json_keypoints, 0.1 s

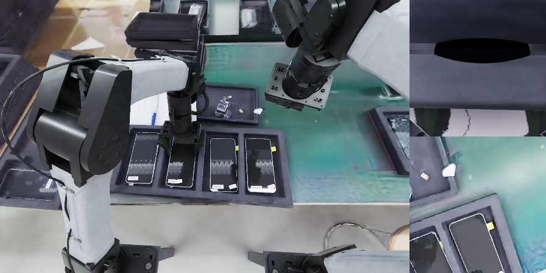R 329 -156 204, 28 -11 -95, -34 -94 0, 0. L 284 91 24, -39 3 -92, -1 -100 -2, 76. Camera 50 2 551, 48 4 -88, 4 -100 -3
{"right": {"points": [294.8, -143.6, 318.2, 332.1, -147.0, 203.7, 325.2, -165.8, 203.8]}, "left": {"points": [330.9, 87.7, 135.1, 283.7, 43.1, 23.3, 285.1, 139.1, 25.7]}}

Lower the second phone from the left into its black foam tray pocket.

{"right": {"points": [294.7, -143.6, 318.0, 332.0, -147.1, 203.5, 325.1, -165.9, 203.6]}, "left": {"points": [329.2, 88.2, 131.6, 282.1, 45.2, 19.8, 283.5, 138.0, 22.0]}}
